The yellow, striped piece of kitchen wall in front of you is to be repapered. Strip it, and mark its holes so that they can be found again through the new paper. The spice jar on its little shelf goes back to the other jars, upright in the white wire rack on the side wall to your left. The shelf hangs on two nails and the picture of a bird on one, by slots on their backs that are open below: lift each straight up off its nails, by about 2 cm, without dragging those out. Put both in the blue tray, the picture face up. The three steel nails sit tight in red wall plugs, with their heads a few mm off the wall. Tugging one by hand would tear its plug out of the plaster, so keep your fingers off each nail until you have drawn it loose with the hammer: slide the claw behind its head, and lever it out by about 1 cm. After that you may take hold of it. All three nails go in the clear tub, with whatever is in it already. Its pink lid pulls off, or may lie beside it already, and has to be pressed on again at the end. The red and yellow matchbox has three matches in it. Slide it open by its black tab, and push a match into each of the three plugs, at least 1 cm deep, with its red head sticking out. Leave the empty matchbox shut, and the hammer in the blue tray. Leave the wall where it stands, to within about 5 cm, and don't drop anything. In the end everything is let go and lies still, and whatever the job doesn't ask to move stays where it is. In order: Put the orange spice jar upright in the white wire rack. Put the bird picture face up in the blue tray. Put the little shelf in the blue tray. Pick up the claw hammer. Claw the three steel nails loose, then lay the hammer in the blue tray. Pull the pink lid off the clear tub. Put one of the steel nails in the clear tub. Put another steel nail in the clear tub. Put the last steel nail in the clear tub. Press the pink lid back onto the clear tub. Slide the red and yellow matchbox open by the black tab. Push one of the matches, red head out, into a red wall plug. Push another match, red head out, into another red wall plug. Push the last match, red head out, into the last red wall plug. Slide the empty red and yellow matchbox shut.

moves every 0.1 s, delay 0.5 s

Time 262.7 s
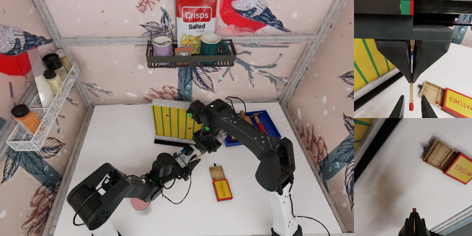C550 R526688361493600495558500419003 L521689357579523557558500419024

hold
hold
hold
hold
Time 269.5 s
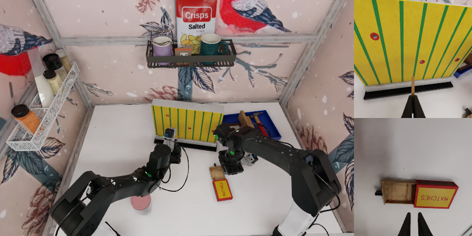C550 R551708348496600496520497402011 L497681376529528591596493472003

R498502498 L499485508505497493498
R499503497 L500483507505497493498
R500503497 L500482507506497493498
R500503496497500501500 L500482507506497493498
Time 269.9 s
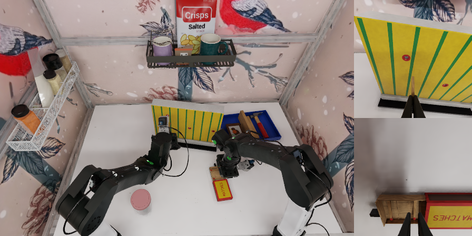C550 R549717350493600500514501401011 L490677386512528595599490490003

R500503496497500501500 L501482507506497493498
R500503496497500501500 L501482507506498493498
R500503496497500501500 L501482507506498493498
R500503496497500501500 L501482507506498493498
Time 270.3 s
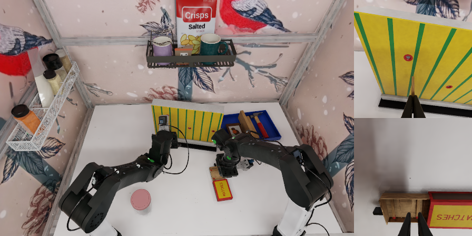C550 R549717351493600501514502401011 L490679387511530595599490492003

R500503496497500501500 L502482507506498493498
R500503496 L501482507506498493498
R501502497 L501482507506498493498
R501501497 L501482507506498493498
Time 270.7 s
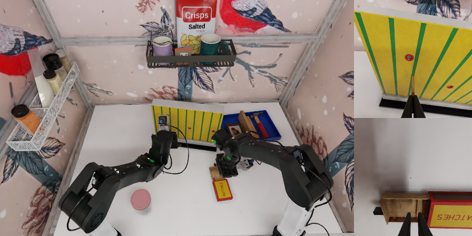C550 R549717351492600501514502401011 L490679387510530595599490492003

R501500498 L501482507506498493498
R501500498 L502482507506498493498
R501500498 L501483507506498493498
R501500498 L501486506505498494498
R501500498 L500490504504499496498
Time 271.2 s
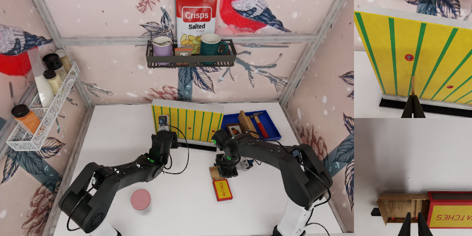C550 R548717351491600500514501401011 L490679387510530595599490492003

R501500498 L500491504503499496498
R501500498 L500491504503499496498
R501500498 L500491504503499496498
L500491504503499497498
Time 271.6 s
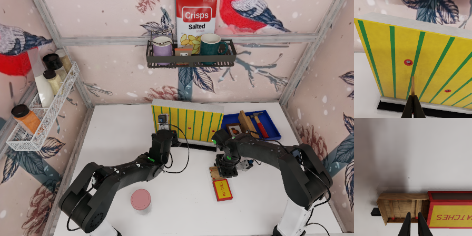C550 R548717351491600499514501401011 L490676388511528596599488493003

L500492504503499497498
L500492504503499497498
L500492503503499497498
L500492503503499497498
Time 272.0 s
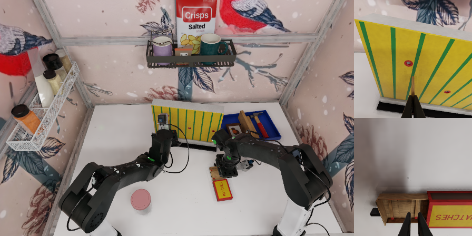C550 R548717350491600499514500401011 L490676388511527596599487493003

R500504499 L497489505503500497498
R501508499 L495485507504500497498
R501512499 L496485506504501497498
R500515500 L499486504503501497498
R499511502 L503487502503502497498
R498506504 L503487502503502497498
R498502504 L503488501503502498498
R498502503 L502488501503501498498
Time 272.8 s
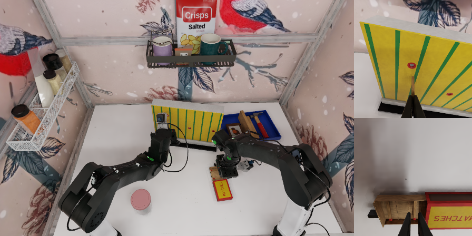C550 R549718350492600498514499401011 L488676389509527596599486494003

R498502503 L502488501503501498498
R499502502 L502488501503501498498
R499502502 L502488501503501498498
R499502502 L502488501503501498498
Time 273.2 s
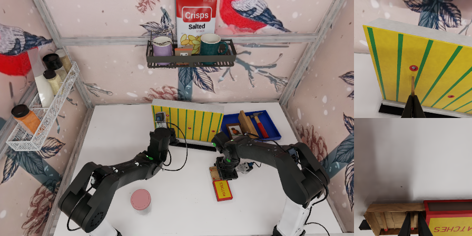C550 R549721349493600497514498401011 L488675390509527596599486494003

R499502502 L503489501503502498498
R499502502 L503489501503502498498
R499502502 L503489501503502498498
L502488501503501498498
L502488501503501498498
L502489501503501498498
L501489501503501498498
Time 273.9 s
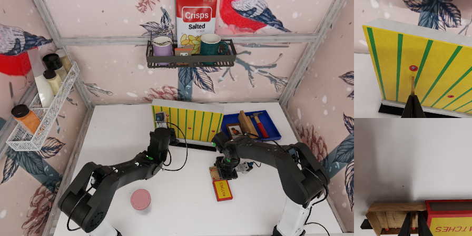C550 R549721349492600498514499401011 L488675390510527596599486494003

L501490501503501498498
L501490501503501498498
L501490501503501498498
L501490501503501498498
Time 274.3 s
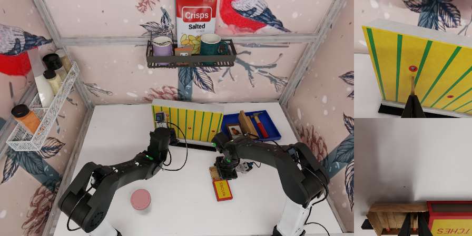C550 R549721350492600498514500401011 L488675390510526596599486494003

L501490501503501498498
L501490501503501498498
L501489501503500498498
L501490501503500498498
L501490500503500498498
L501491500503500498498
L501491500
L501491500
